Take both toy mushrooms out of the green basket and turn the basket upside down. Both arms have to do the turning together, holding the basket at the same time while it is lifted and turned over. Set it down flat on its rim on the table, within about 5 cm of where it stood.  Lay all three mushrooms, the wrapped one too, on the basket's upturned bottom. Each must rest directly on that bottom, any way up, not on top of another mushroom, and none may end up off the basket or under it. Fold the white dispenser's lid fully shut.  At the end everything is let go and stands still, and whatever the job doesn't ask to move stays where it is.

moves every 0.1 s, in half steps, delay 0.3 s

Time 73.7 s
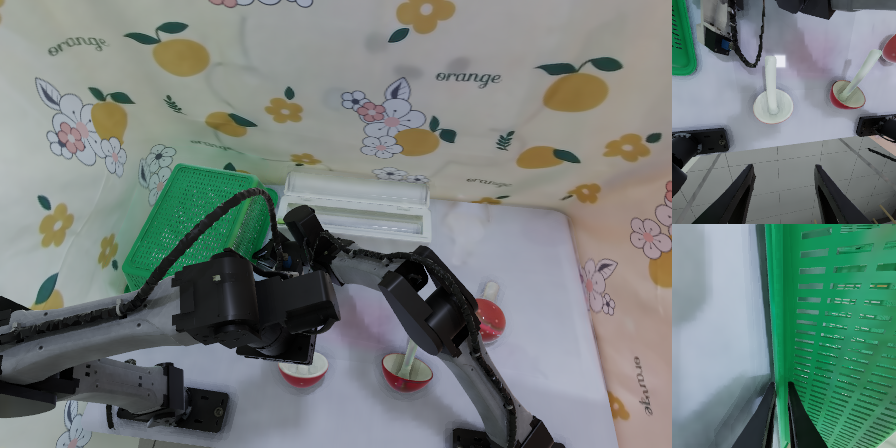C559 R453714355418555519447416512014 L483663292518598507598483485056

hold
hold
hold
hold
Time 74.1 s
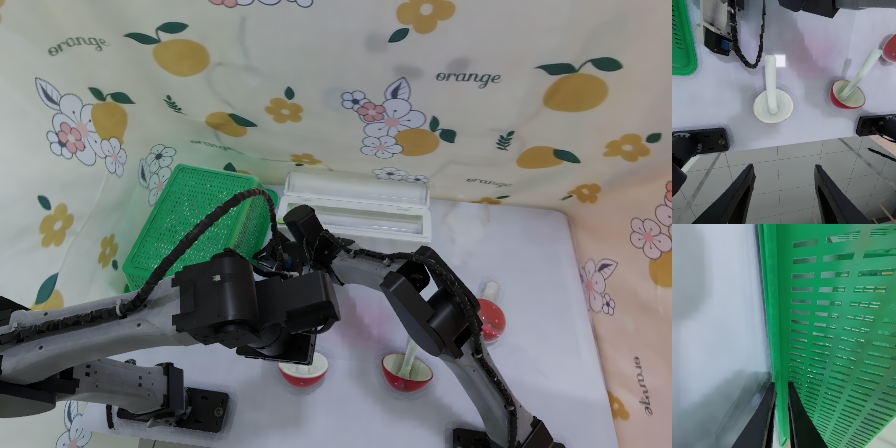C559 R454713355419555518446417513014 L483663291518598507598483485056

R498498501
R498498501
hold
hold
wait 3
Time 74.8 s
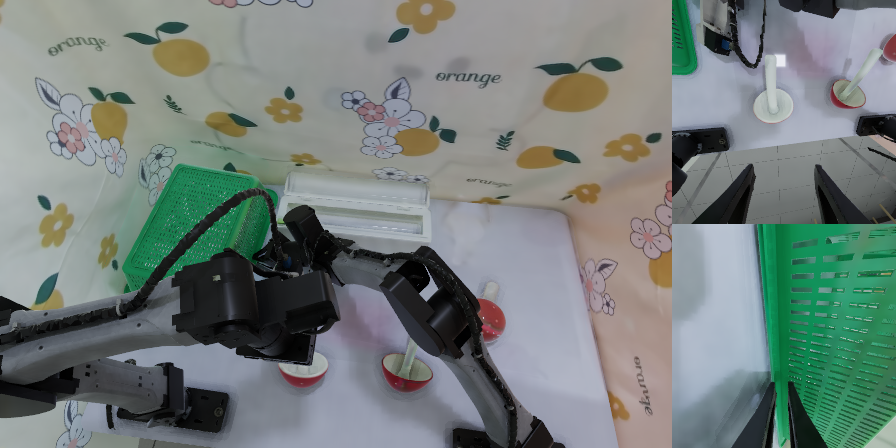C559 R454713355418555519447416512014 L483663291518598506598483485056

hold
R512500498
R525498496
R537488493
R541472496
R539444501
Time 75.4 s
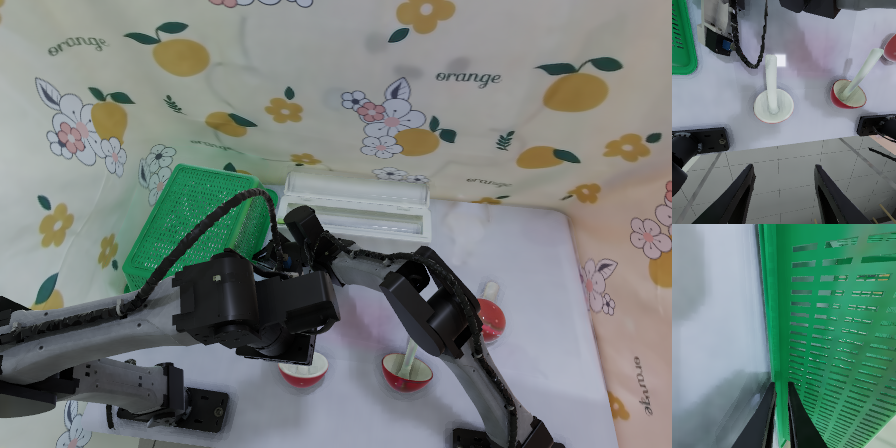C559 R454713354418555518447416512014 L483663291518598506598484485056

R537420509
R536404508
R529430503
R538446498493506495536
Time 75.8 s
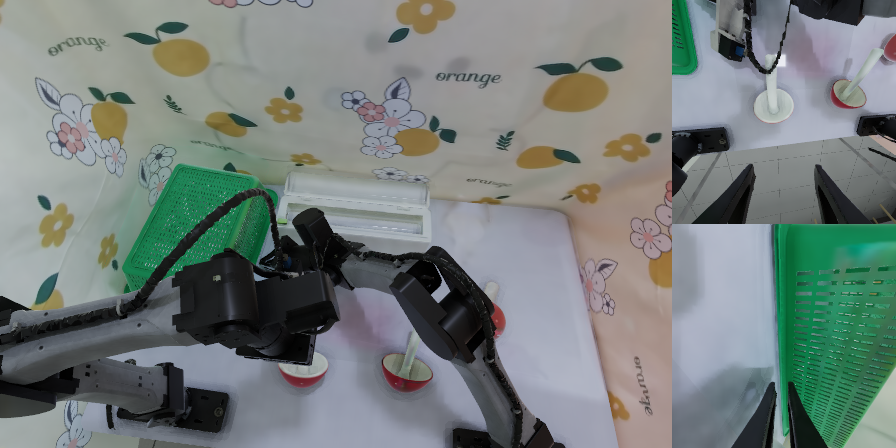C559 R459709351418555517447416513014 L483663291518598506598484485056

R548460492486510492536
R557458492481514490520
R566464496474526494500
R572474498468536495500
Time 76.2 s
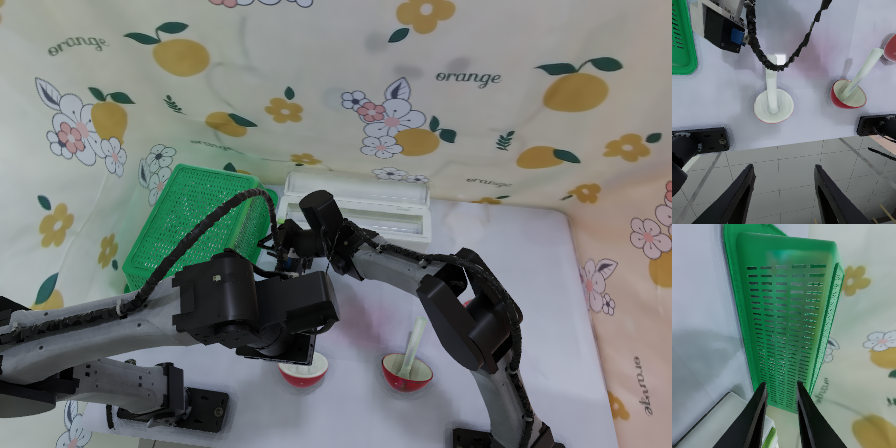C559 R462694351417552519449414510039 L483663291518598506598484485056

R576504497459544492500
R575520500455548493500
R574524503455550493500
R575522505456552494500
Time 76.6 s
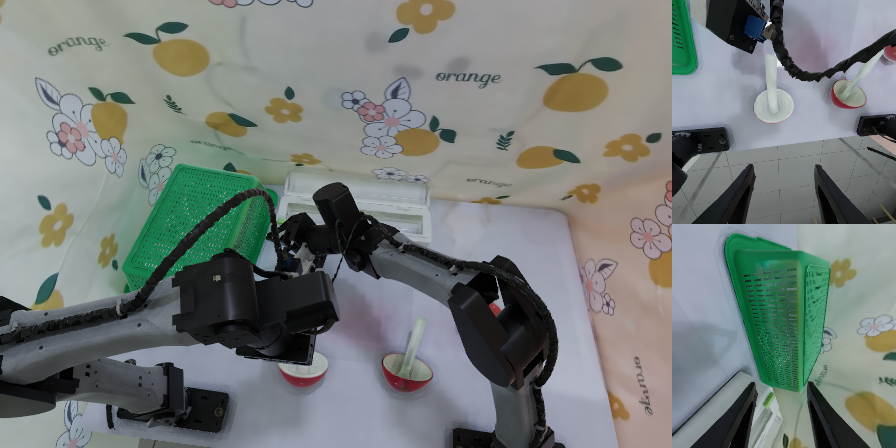C559 R468686349418553521450416519050 L483663291518598506598484485056

R575514505458552493500
R575512505459552495500
R574514503459552495500
R576518502456552494500
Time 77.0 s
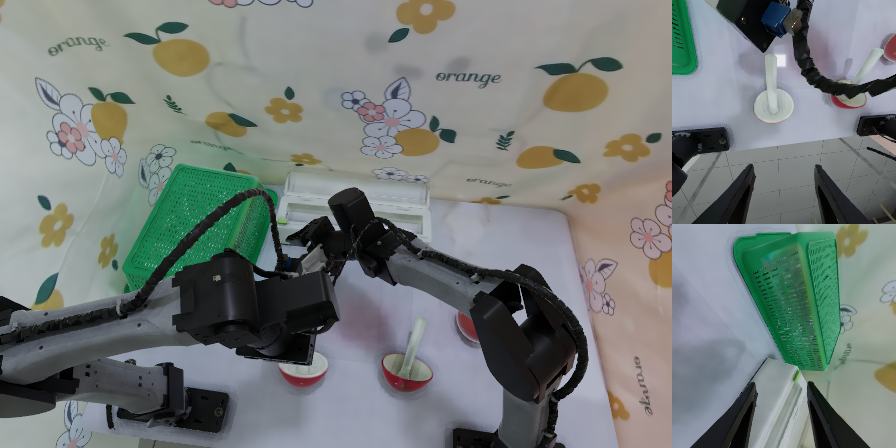C559 R479687347425560527455424547050 L483663291518598506598484485056

R578520501456552494500
R577520499456552494500
R579520495456552494500
R579520494458554493500
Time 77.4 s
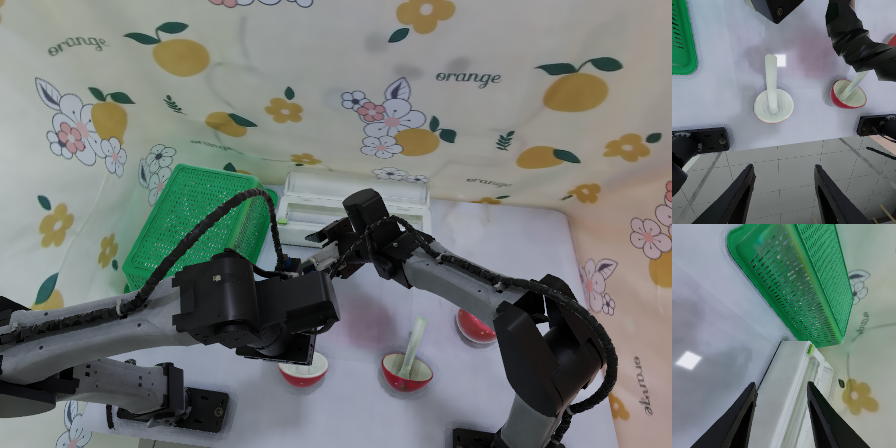C559 R487686347430565531466432565050 L483663291518598506598484485056

R579522494459554495500
R578522492459554495500
R579522491460554494500
R579520491461556496500
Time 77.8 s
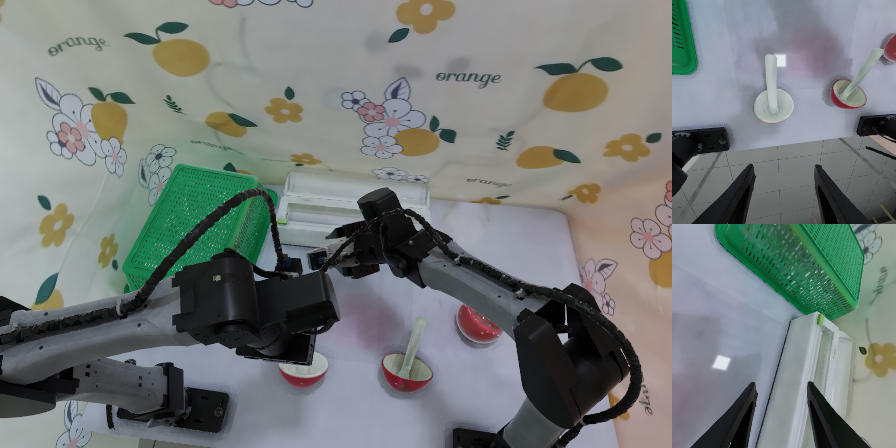C559 R498687346439572533484448584050 L483663291518598506598484485056

R579518491461556496500
R579518491463556495500
R579518491464556497500
R579520487464556497500
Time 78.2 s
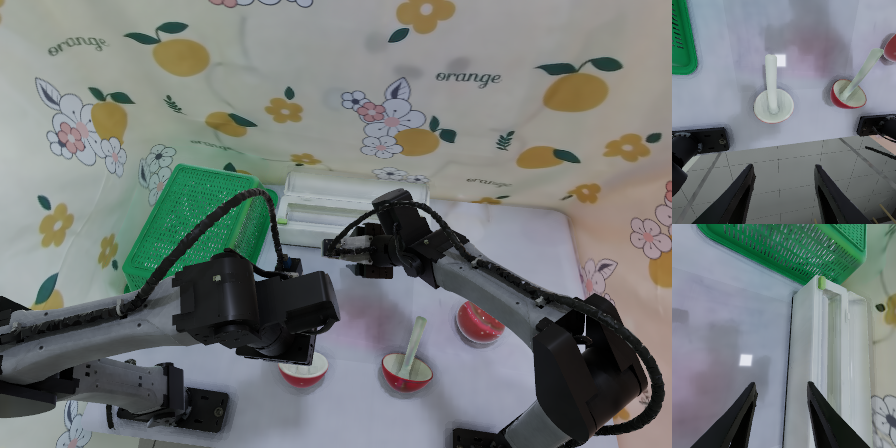C559 R507687345447577534505462592050 L483663291518598506598484485056

R581520486464558497500
R579520487466558496500
R578518485466558496500
R580518484466558496500
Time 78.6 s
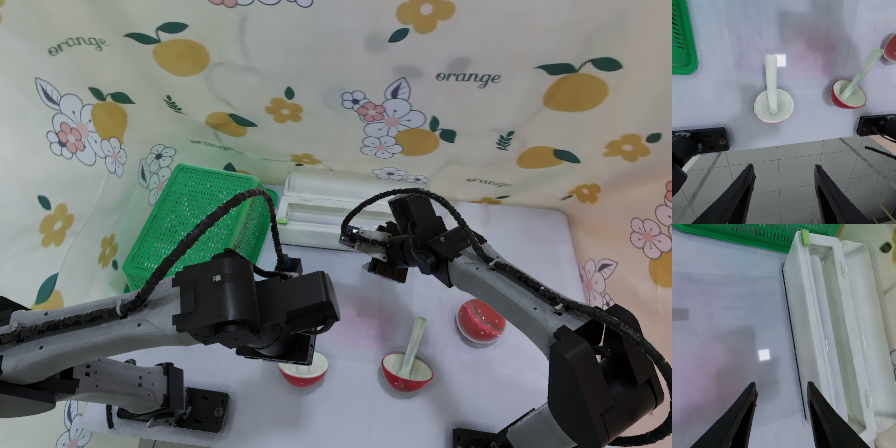C559 R516688344453581535525474593050 L483663291518598506598484485056

R580518484466556496500
R579518482466556496500
R579518482466556496500
R576514481468556495500
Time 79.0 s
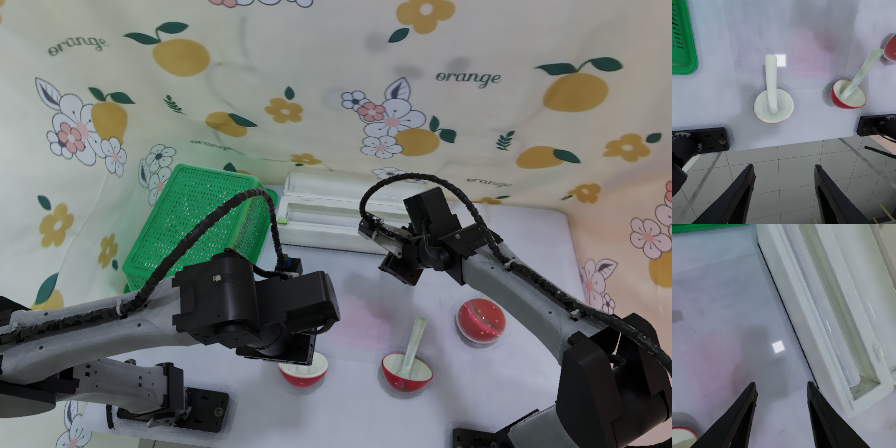C559 R525688343461586534548487587050 L483663291518598506598484485056

R577510483470558496500
R576506484472558495500
R570502487475554495500 L526512506502504499494
R564500488477548495500 L554522512504508498494
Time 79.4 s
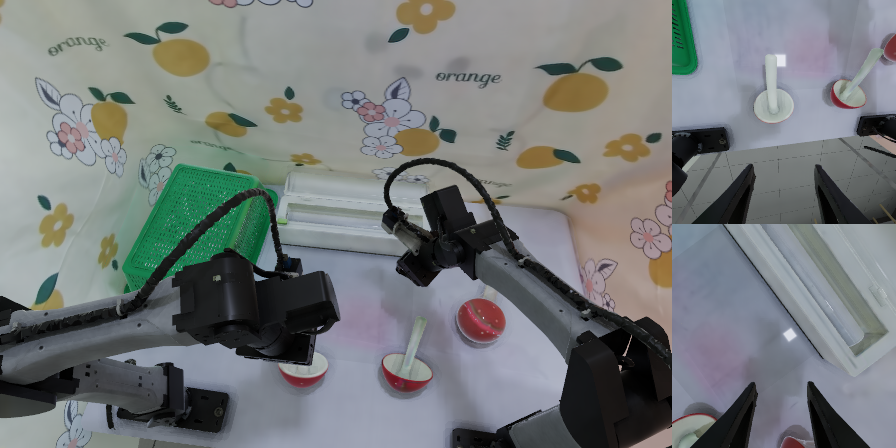C559 R536691341470591529571500571050 L483663291518598506598484485056

R557498492481544494500 L576532518505512497500
R555496493484542495500 L592534523508516493500
R555496493484542495500 L599528523509518488500
R555496493483540493500 L602522524510518485500
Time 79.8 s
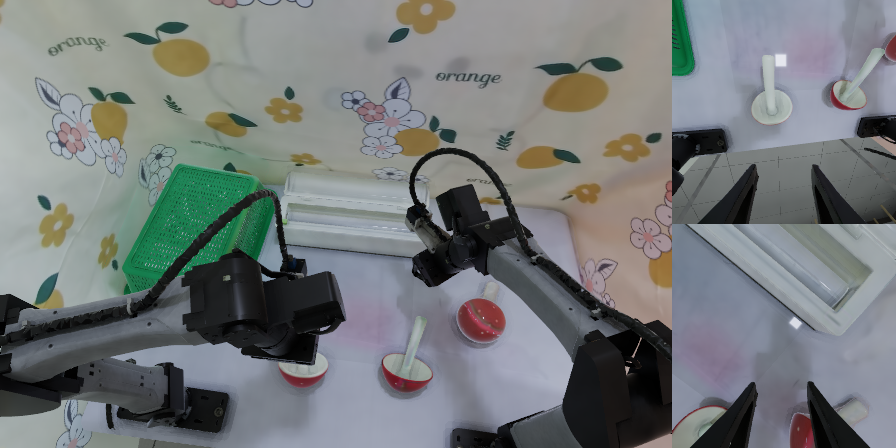C559 R545692339477594525585507552050 L486665292516599506598485485051

R555494493485540492500 L605518525509520484500
R555496493485540492500 L607518526509520484500
R556500490485540492500 L606518524510520485500
R557498492485540492500 L607518526510520485500
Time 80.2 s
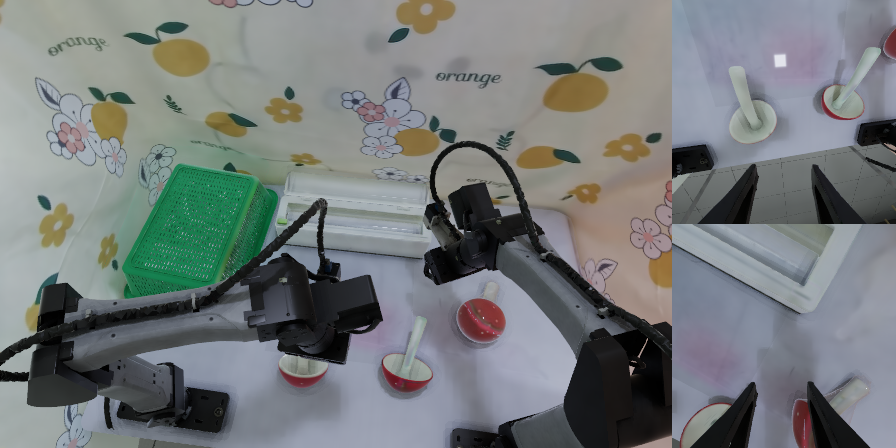C559 R551692338481596522592510537050 L496672294516599506597486480051

R557498492485542492500 L607520526510520485500
R555498493485540492500 L605520525510520485500
R556500490482540492500 L605520525510520485500
R555502488480540493500 L605522525510520485500
